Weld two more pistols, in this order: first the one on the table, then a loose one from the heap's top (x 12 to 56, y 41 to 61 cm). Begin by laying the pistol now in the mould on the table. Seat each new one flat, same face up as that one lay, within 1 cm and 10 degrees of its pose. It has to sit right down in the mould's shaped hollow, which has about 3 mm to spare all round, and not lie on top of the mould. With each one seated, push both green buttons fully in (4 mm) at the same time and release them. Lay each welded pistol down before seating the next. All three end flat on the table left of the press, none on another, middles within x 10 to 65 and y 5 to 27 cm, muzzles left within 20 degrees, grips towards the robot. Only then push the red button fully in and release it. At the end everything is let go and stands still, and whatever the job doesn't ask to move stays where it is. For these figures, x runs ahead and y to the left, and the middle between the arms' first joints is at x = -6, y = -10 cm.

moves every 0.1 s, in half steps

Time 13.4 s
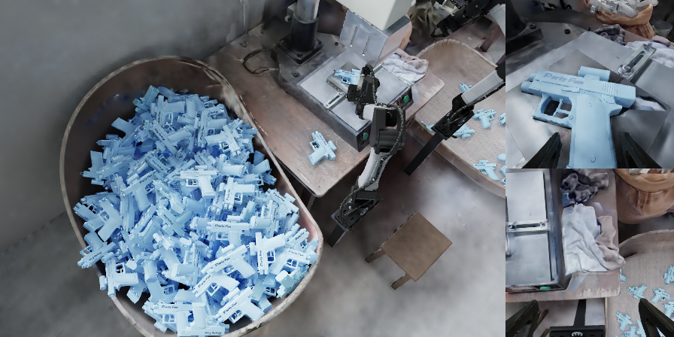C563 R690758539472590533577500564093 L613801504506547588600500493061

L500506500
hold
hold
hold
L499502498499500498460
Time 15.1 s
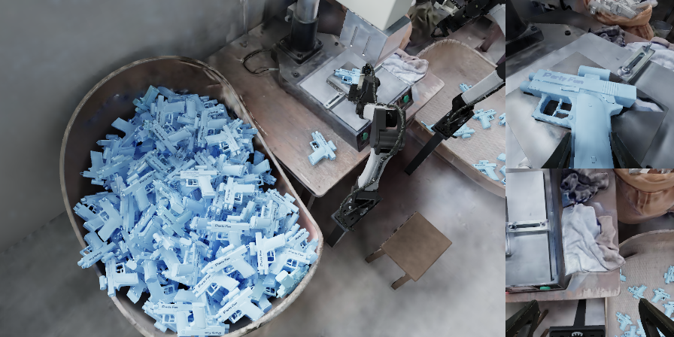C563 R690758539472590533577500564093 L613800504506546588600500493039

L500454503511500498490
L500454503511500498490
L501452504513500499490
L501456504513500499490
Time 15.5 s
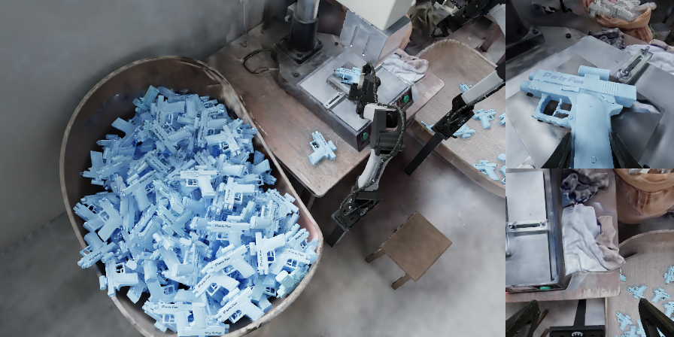C563 R690758539472590533577500564093 L613797504506545589600500493039

L501468504510500499490
L501484504
L501494504
L500496503
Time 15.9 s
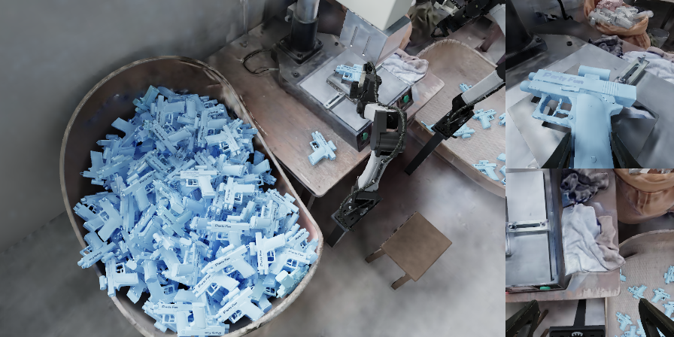C563 R690758539472590533577500564093 L613794504507542590600500493039

hold
hold
hold
hold
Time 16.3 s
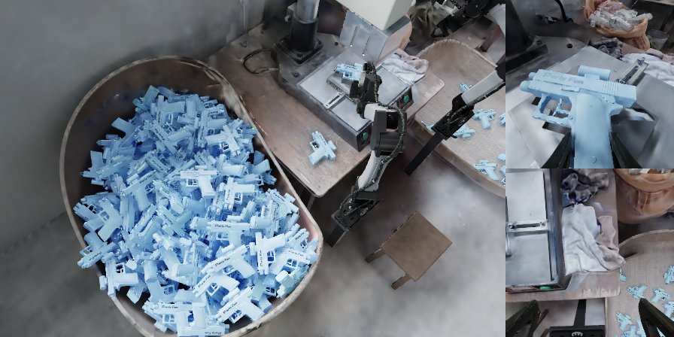C563 R690758539472590533577500564093 L613794504507541591600500493039

hold
L500504500
L500504500
L500504500
L500504500
L500504500
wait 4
L470502497499494498490
L439502494499488498490
L427502492499484498490
L416500489498482501490
L417500484498482501490
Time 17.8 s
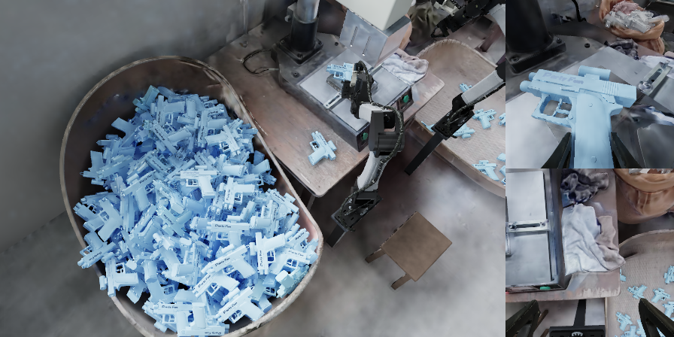C563 R690758539472590533577500564093 L602794505499541591600500501039

L428500481498484501490
L421498479497482500490
L419500478497482500490
L425502478497484500490
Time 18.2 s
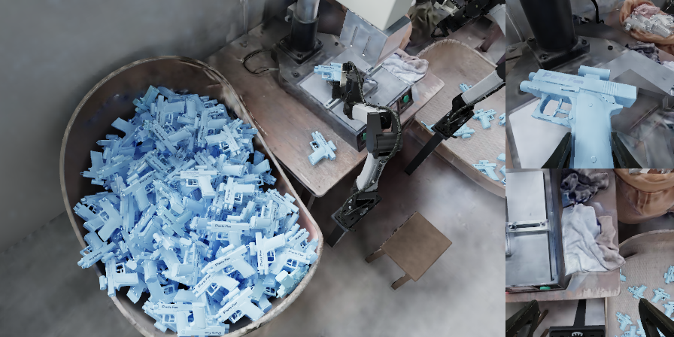C563 R690758539472590533577500564093 L589792504490540591599500511039

L422504478497482500490
L421504479497482500490
L428504481497484500490
L420504482496478498490
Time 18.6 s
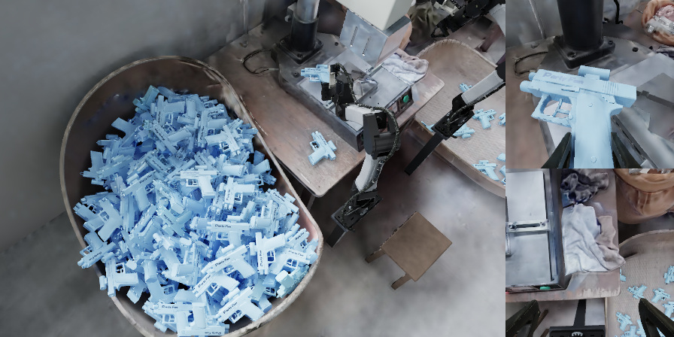C563 R690758539472590533577500564093 L576792502481540590598500521039

L417504484494476500490
L420504487493474498490
L410512488492468497490
L404524488489462494490
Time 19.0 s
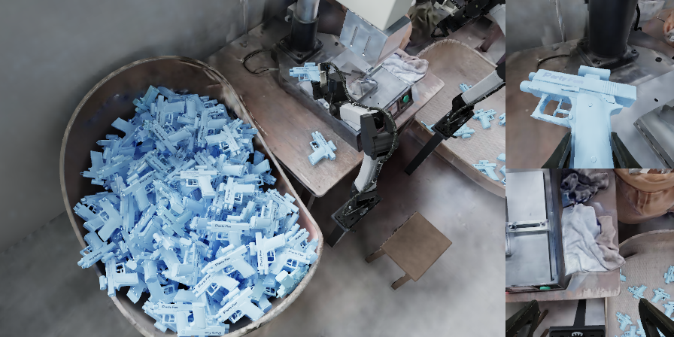C563 R690758539472590533577500564093 L564789501471539587595499532039

L417536487486464493490
L413540486485460492490
L409538484485456492490
L420534485486462493490
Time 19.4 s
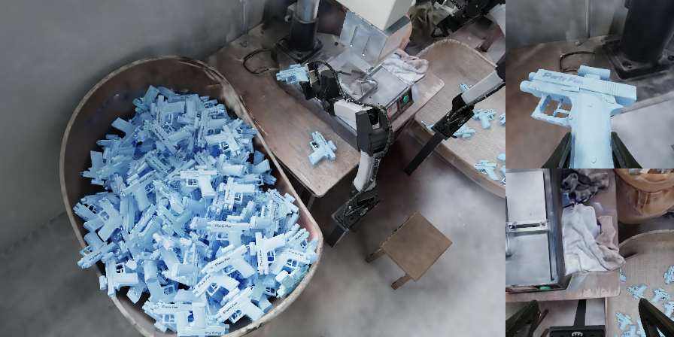C563 R690758539472590533577500564093 L552790502457542580588498548039

L416540480486458493490
L414548477483456493490
L422548481485460495490
L424564476485462495490
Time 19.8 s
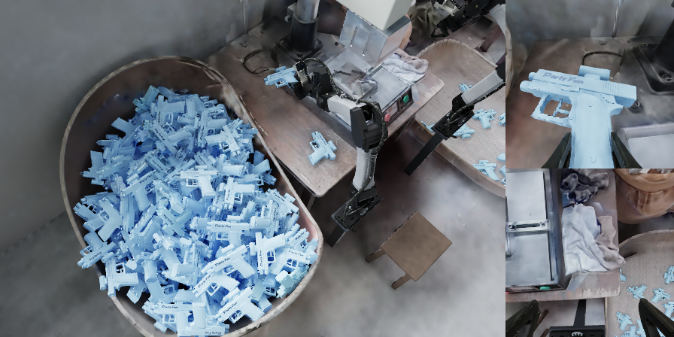C563 R690758539472590533577500564093 L540793502445544570578498563039

L427578474486462493490
L432582477486464493490
L448594479488472495490
L466598479489480496490
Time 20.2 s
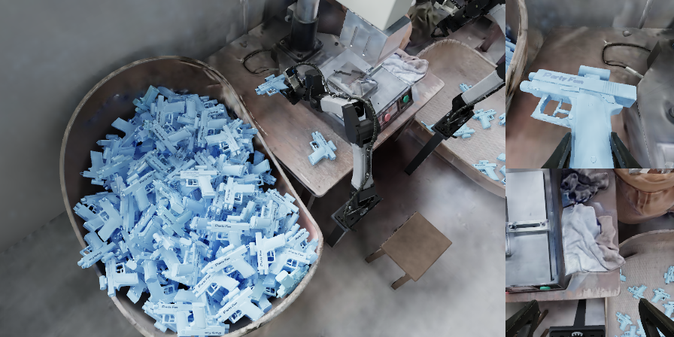C563 R690758539472590533577500564093 L532803500437549561569499572039

L477588483493486498490
L483586483496488498490
L486582481496490498490
L489578478494492500490
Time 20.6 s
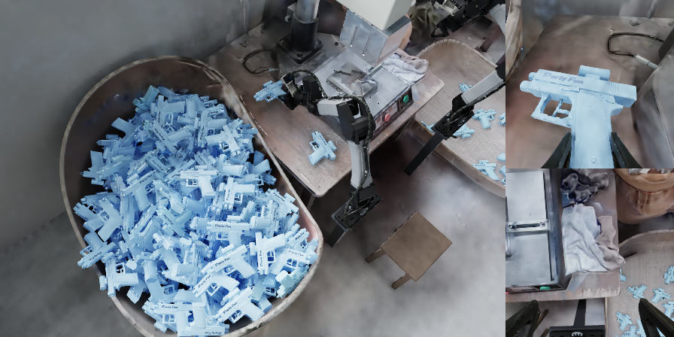C563 R690758539472590533577500564093 L531813501436549559567499574039

L490572479494492500490
L490562479496492501490
L490552479496492501490
L492548478494492500490
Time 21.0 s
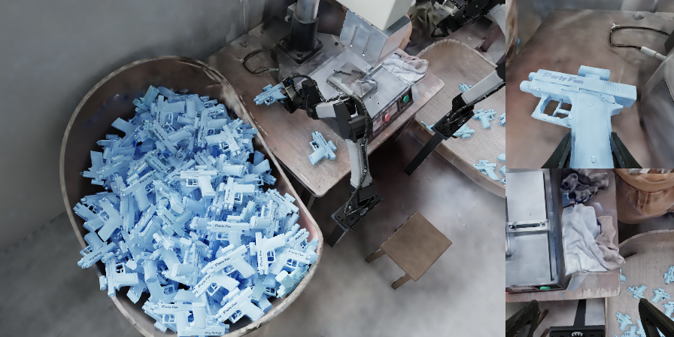C563 R690758539472590533577500564093 L531818501435549559567499574039

L492548478493494498490
L493550477493494498490
L493554477492494499490
L495558476490494498490
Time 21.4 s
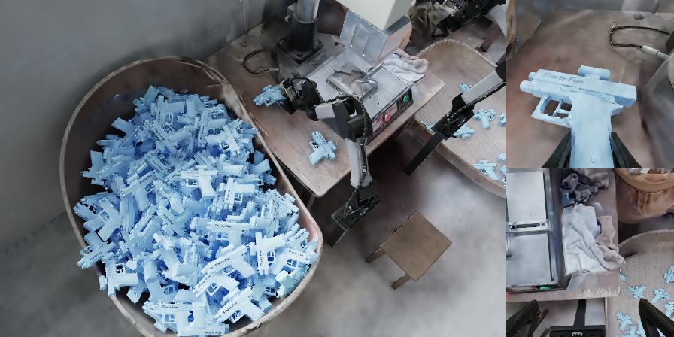C563 R690758539472590533577500564093 L531820501435548559567498574039

L495554476490494498490
L495546476490494498490
L495540476490494498490
L495538476490494498490
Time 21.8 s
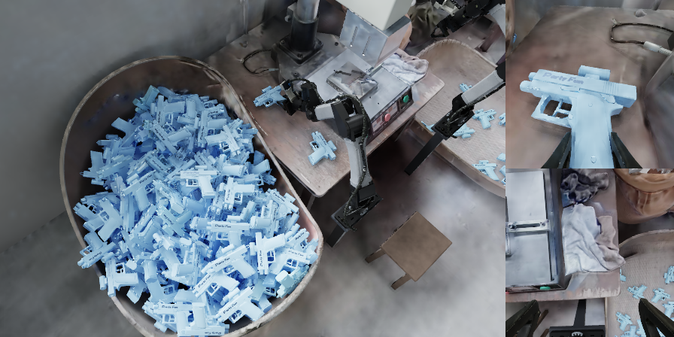C563 R690758539472590533577500564093 L531822501435548559567498574039

L495538476490494498490
L495538476490494498490
L496534477492494497490
L496524483493496498490
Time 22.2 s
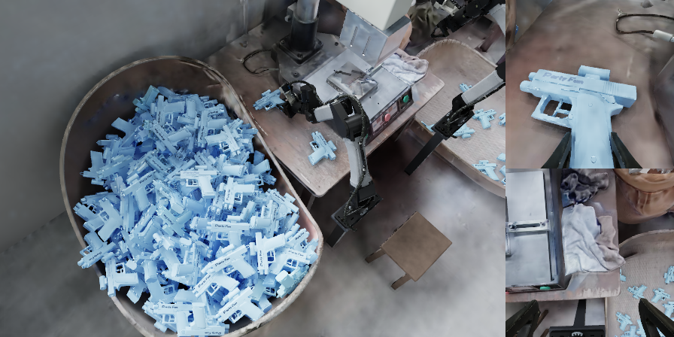C563 R690758539472590533577500564093 L530825499434550557566500576039

L498510491
L500508494
L502506496
L502506496
L502506496
L502506496
L502506496
L503506497
L503506497
L502506496
L503506497
L502506496
L502506496
L502506496
L503506497
L502506499
L500506497
L502506499
L503506497499500498524
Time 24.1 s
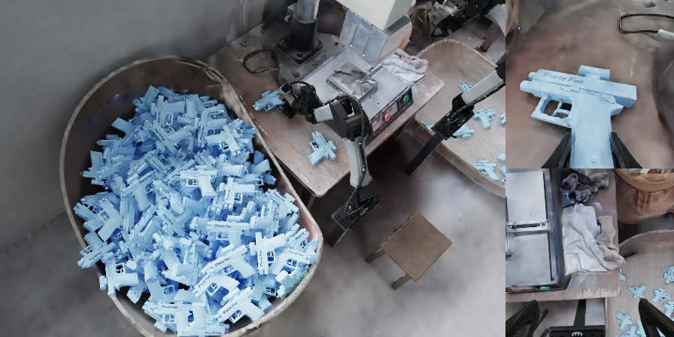C563 R690758539472590533577500564093 L530825498434550556565500576039

L502506499499500498524
L502504499499500498522
L497488508505500503500
L493478514510500505500
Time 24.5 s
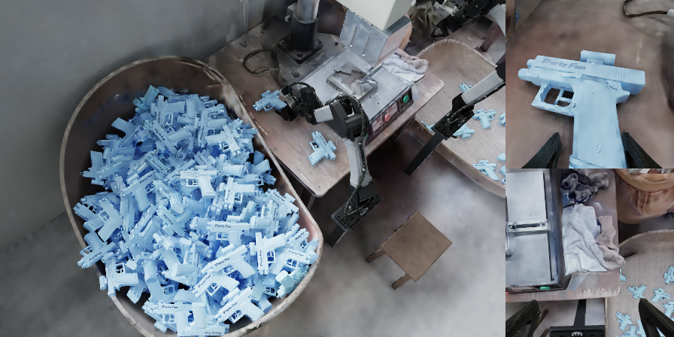C563 R690758539472590533577500564093 L531829496435554553565503576062

L495476515510500505500
L508442503510500505500
L522410492508500503500
L538384467508508503518
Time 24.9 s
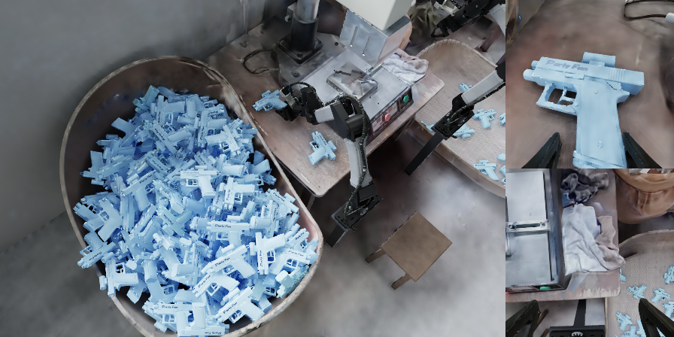C563 R690758539472590533577500564093 L531826494435554553565503576066

L547364451508518503518
L552390438507534502510
L554432434503548500500
L540474455497540500500
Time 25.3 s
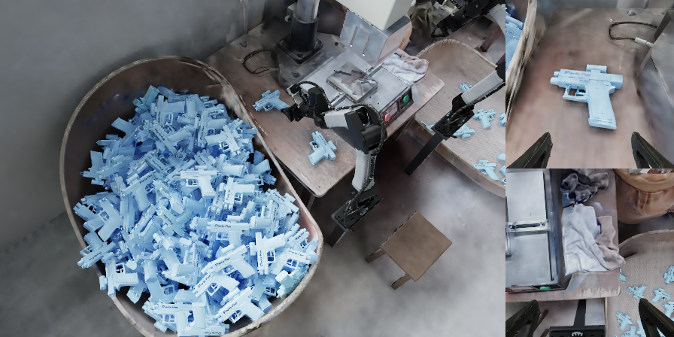C563 R690758539472590533577500564093 L537811483441552562573500569079

L535488458498546501500
L542480463504554502500
L549474447505562503500
L548462445510566505500
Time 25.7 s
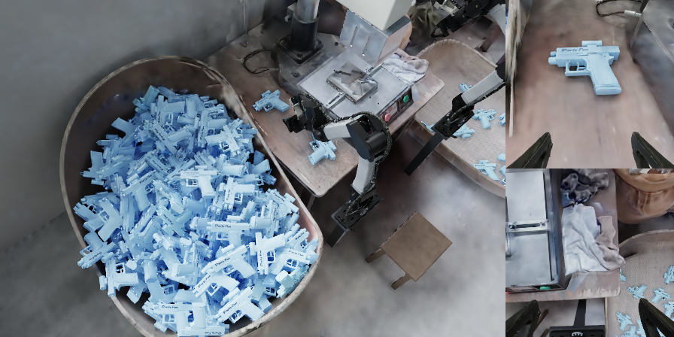C563 R690758539472590533577500564093 L541814472456556570584500554079

L551458452512570505500
L559464452511572506500
L565472446510574505500
L571480441505576503500
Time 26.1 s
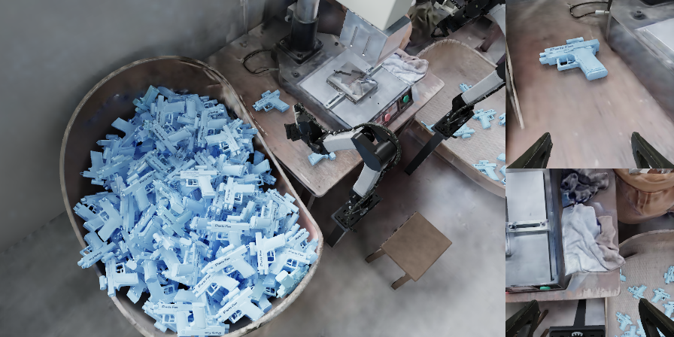C563 R690758539472590533577500564093 L544811461475554581595499530079

L572484437504576502500
L577488433506578500500
L581492429504578499500
L584490429506578498500
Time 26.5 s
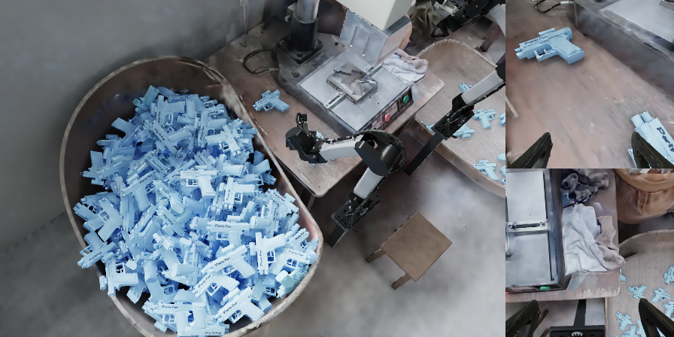C563 R690758539472590533577500564093 L548812449499555583600499502079

L581480429509578498500
L580476427510576496500
L583484428508572493500
L587490432506566489500
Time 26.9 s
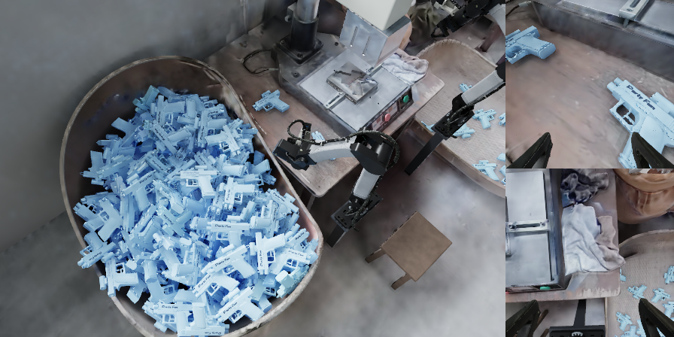C563 R690758539472590533577500564093 L552811438523557579596501472079

L583484443509558489500
L571488457511544488500
L560490471514532488500
L548494482511522488500
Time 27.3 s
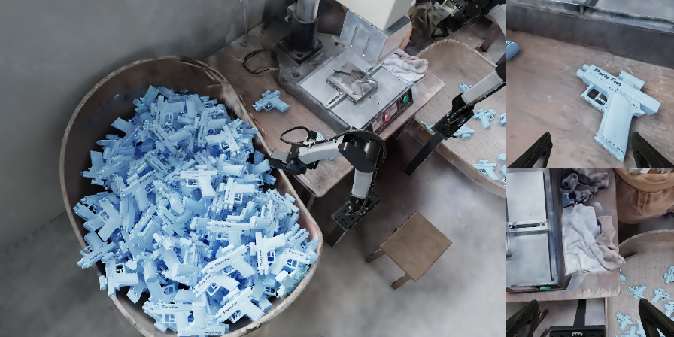C563 R690758539472590533577500564093 L558814431539557573588500453079

L538492488511516488500
L527490492509512489500
L523490493509508489500
L522490494508508491500
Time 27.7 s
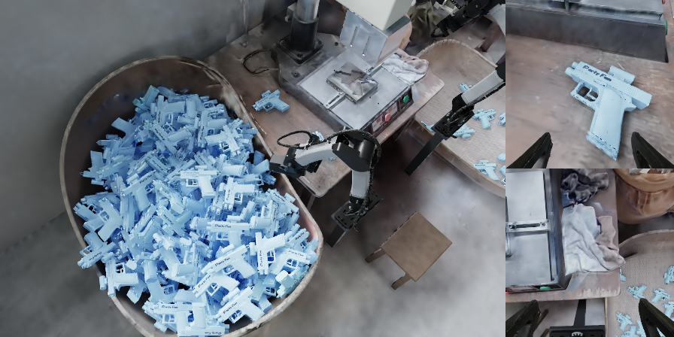C563 R690758539472590533577500564093 L560817429544555571585501447079

L523492493506506489500
L522488494505504488500
L520484496505502488500
L520482499504502489500
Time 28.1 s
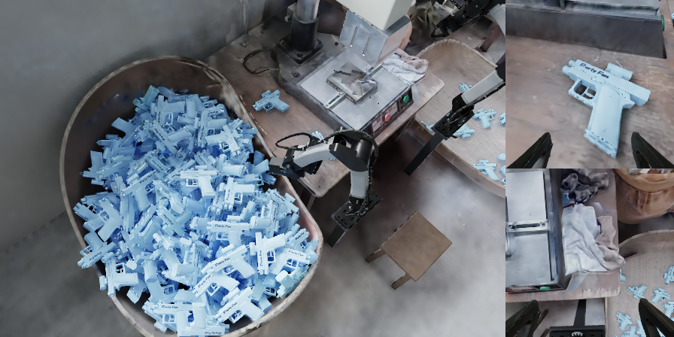C563 R690758539472590533577500564093 L561818428545555571584502446079

L520480499504502489500
L520480499502500487500
L520480499502500487500
L517482501502500487500
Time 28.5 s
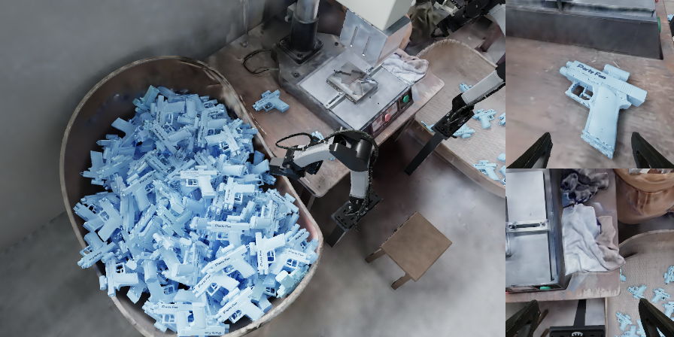C563 R690758539472590533577500564093 L562817428546554570583501445079

L513484502504500489500
L508486503503498492500
L505490503
L503494503
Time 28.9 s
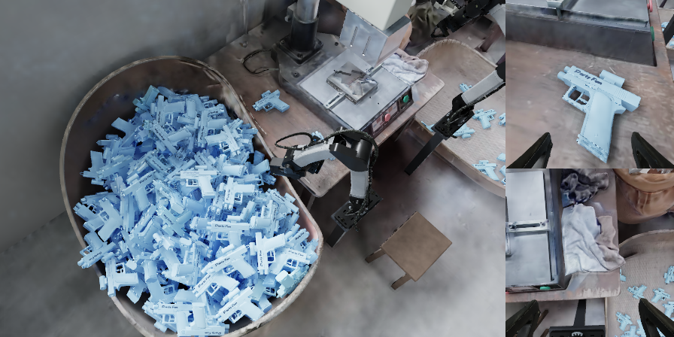C563 R690758539472590533577500564093 L563815428548552571584498445079

hold
hold
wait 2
L509520508500506503500
L517534514500510503500
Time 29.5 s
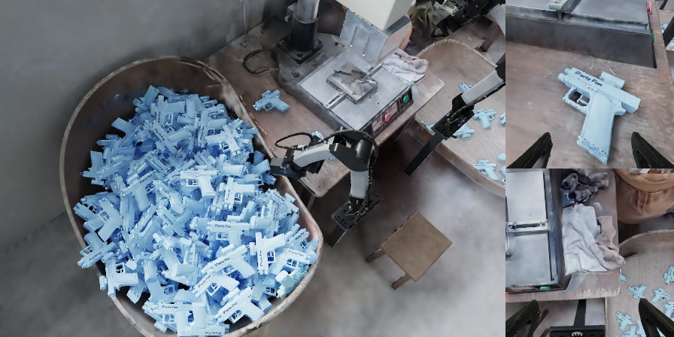C563 R690758539472590533577500564093 L563815429548551571583498445079

L519540513500512503500
L519544513498510501500
L512542511500508503500
L511540509500508503500
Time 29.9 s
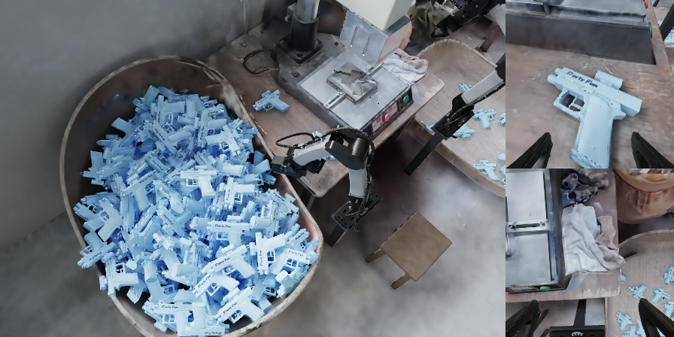C563 R690758539472590533577500564093 L566820431552551569580498441079

L509536511500506503500
L508530506
L507528505
L504528505
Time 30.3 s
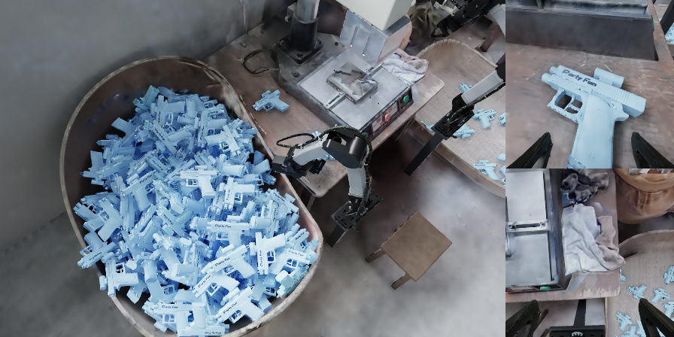C563 R690758539472590533577500564093 L567823432553551568579499439079

L504530505
L505530506
L505526503
L504520505
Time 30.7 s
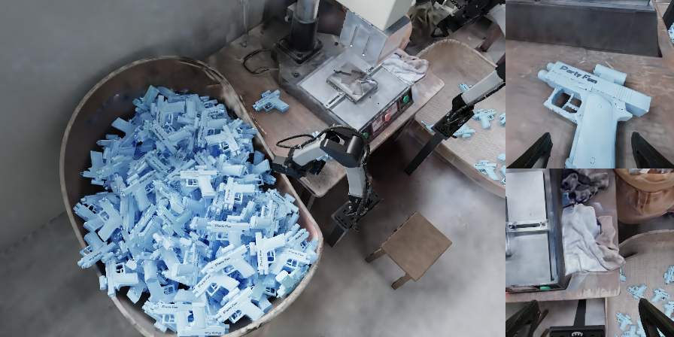C563 R690758539472590533577500564093 L568825432553552568579499439079

L503514503
L504512502
L504512502
L504512502
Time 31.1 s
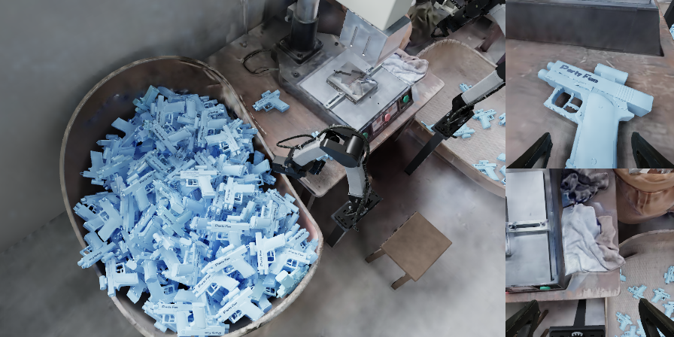C563 R690758539472590533577500564093 L568826432552552568579500439079

L503510500
L503506500
hold
hold
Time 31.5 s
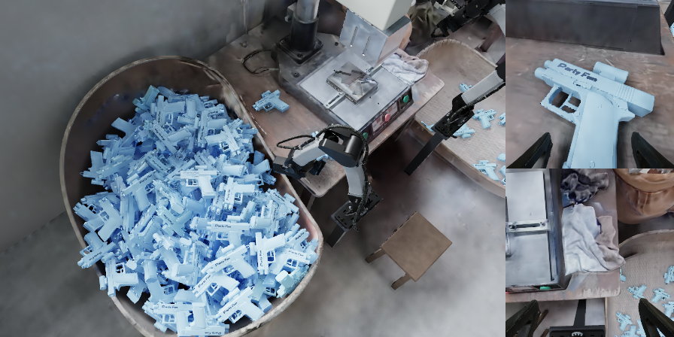C563 R690758539472590533577500564093 L568827432553552568579499439079

hold
hold
L500500500500502500460
L500500500500502500460
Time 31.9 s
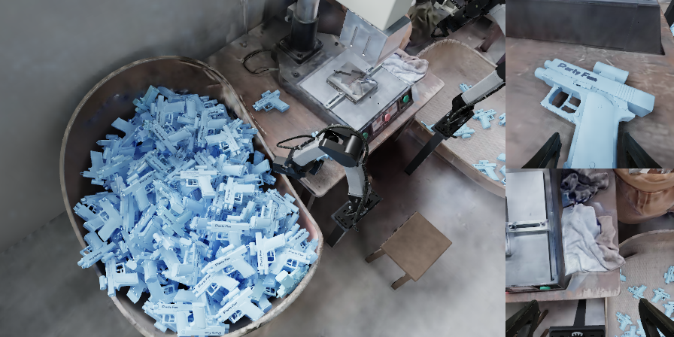C563 R690758539472590533577500564093 L568827432553552568579499439051

L500500500500502500460
L499500498500502500460
L499500498500502500461
L499500498500502500462
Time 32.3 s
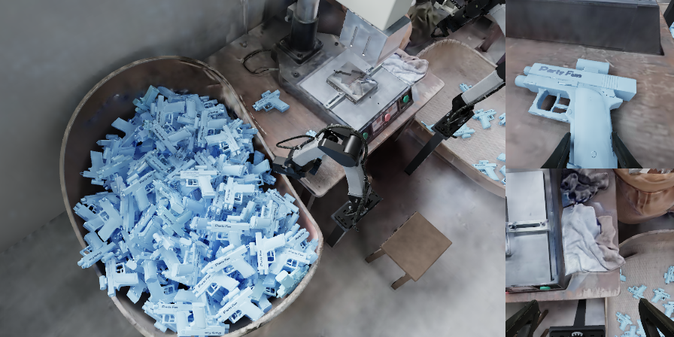C563 R690758539472590533577500564093 L568827432553551567579499439039

L499498498500500500462
L499456498
L499414498
L498374501
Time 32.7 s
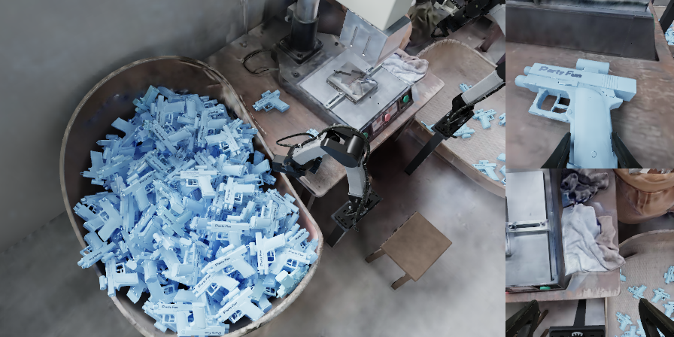C563 R690758539472590533577500564093 L568822433553551567579499438039

L500354500
L508354509499494498490
L513362518496488493490
L513390542496476490490
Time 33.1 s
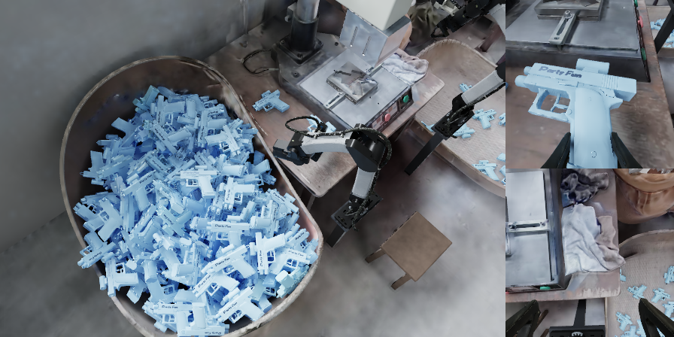C563 R690758539472590533577500564093 L566801435549553569580504440039

L506416564499466487490
L498442568501462489490
L483462581505454490490
L473472590508450493490
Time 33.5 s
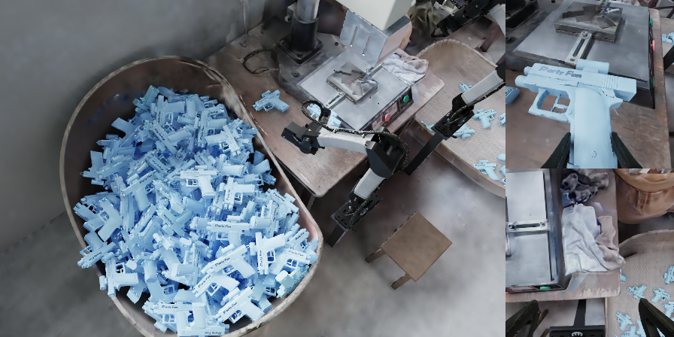C563 R690758539472590533577500564093 L569793445542553574588497452039

L469474583509454498490
L457472591510452505490
L449468597512446508490
L453468586512452511490
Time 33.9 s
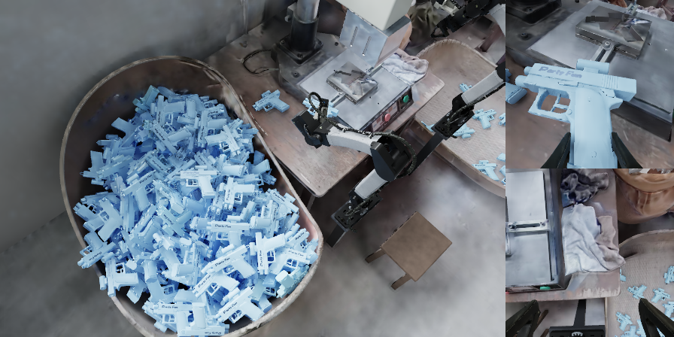C563 R690758539472590533577500564093 L570795456531554579594492468039

L453462592515448511490
L444454597517444514490
L447456586517448514490
L447458591517446514490
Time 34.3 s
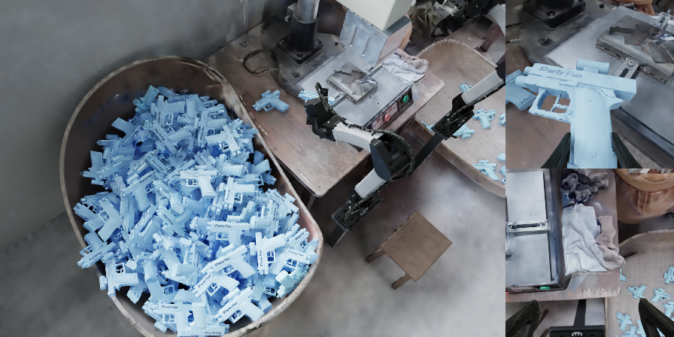C563 R690758539472590533577500564093 L569794468516555582599494485039

L444460594516442512490
L445456586519448513490
L445442596523448514490
L443432602527444516490
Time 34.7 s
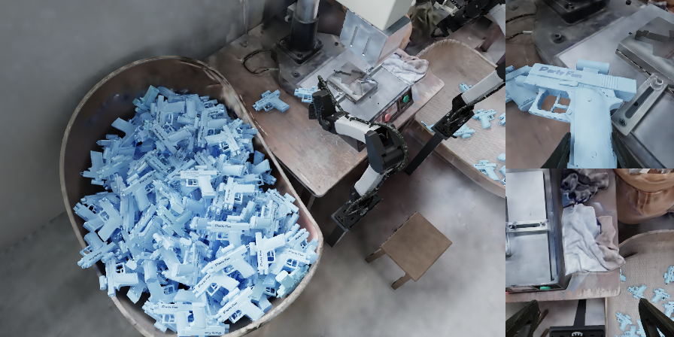C563 R690758539472590533577500564093 L568798479500558581600494504039

L445430598527448516490
L467436590527456516490
L478442578527462513490
L484444573527468513490
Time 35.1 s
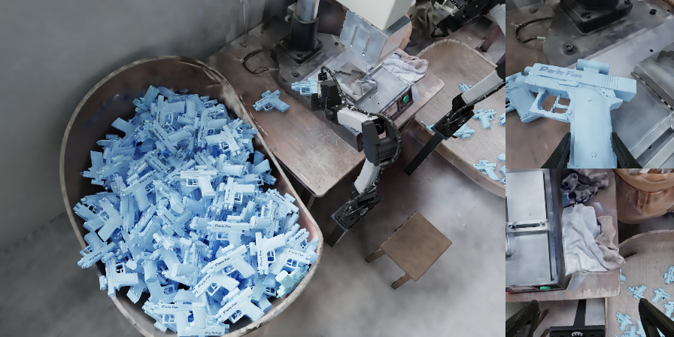C563 R690758539472590533577500564093 L568799489487559580598498518039

L482442561528474510490
L484440549528480510490
L486436542530484511490
L492438539530488511490
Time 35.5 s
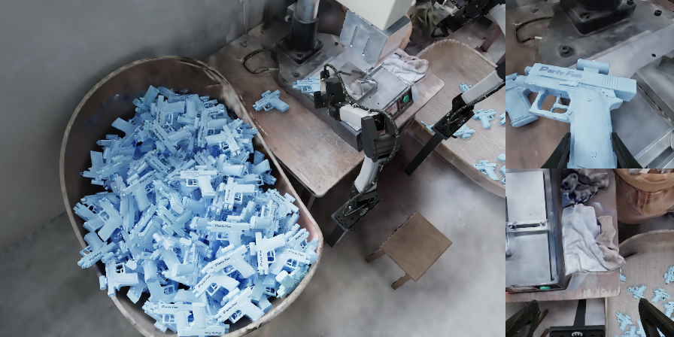C563 R690758539472590533577500564093 L571800493483558580598498522039

L493440538528490510490
L493444535526492509490
L492446533526492509490
L492446533526492509490
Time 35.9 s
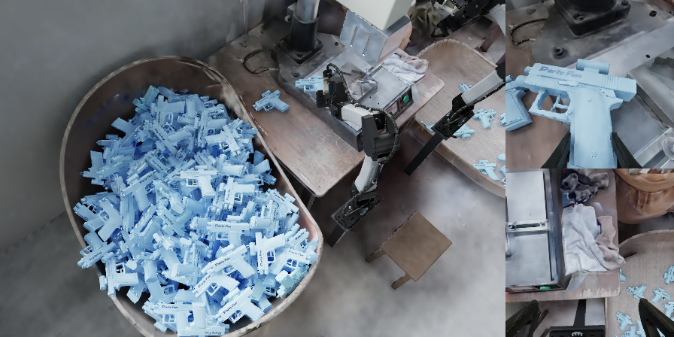C563 R690758539472590533577500564093 L573801495484558580598499520039

L493446535526492509490
L491444532526492509490
L484444530527490506490
L480442528527490506490
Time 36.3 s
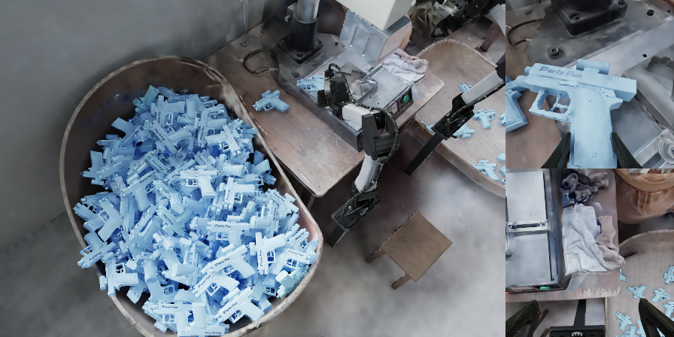C563 R690758539472590533577500564093 L575802495484558580598499520039

L481442527527490506490
L481440527526490509490
L480440526526490509490
L483444526525492507490
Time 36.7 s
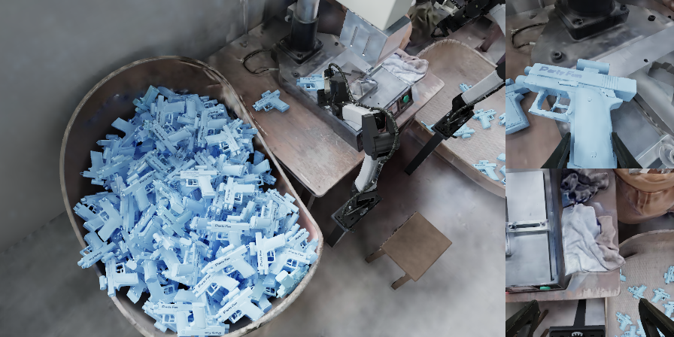C563 R690758539472590533577500564093 L574800496482555581598499522039

L486450520521494506490
L490458516517496504490
L493466514514498504490
L497474508510500502490
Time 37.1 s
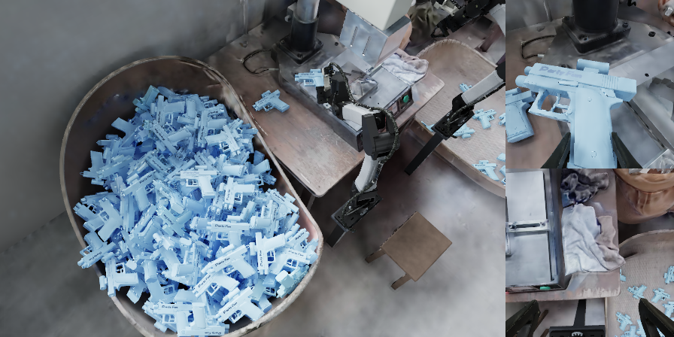C563 R690758539472590533577500564093 L572796499479549584597500524039

L500484506506502500490
L501490502
L502494499
hold
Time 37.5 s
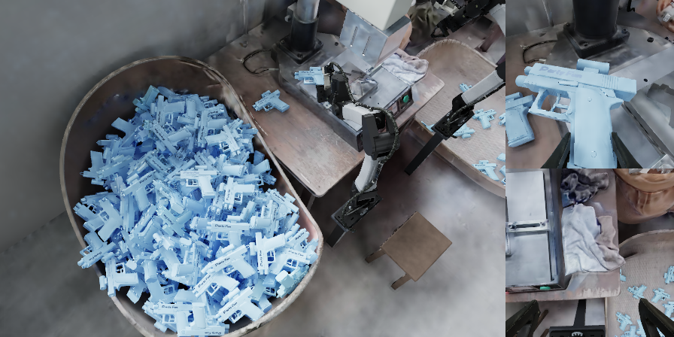C563 R690758539472590533577500564093 L572795499479548585597500524039

hold
hold
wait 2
L503502497
L502506499
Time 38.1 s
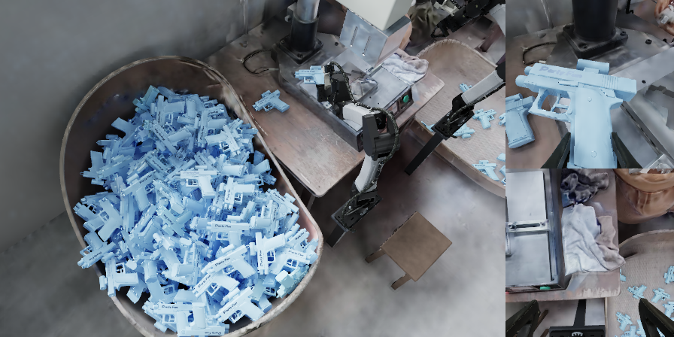C563 R690758539472590533577500564093 L572794499479547586597499524039

L502508499
L502506499
L502506499
L500506497
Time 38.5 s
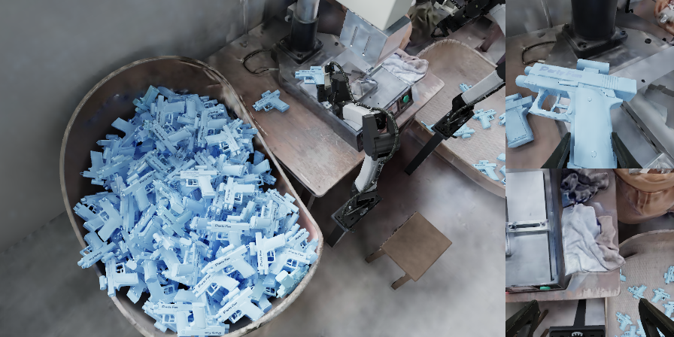C563 R690758539472590533577500564093 L573794499480547586597499523039

L499504498
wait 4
L529502506498506501490
L556502512497514500490
L580504515497520500490
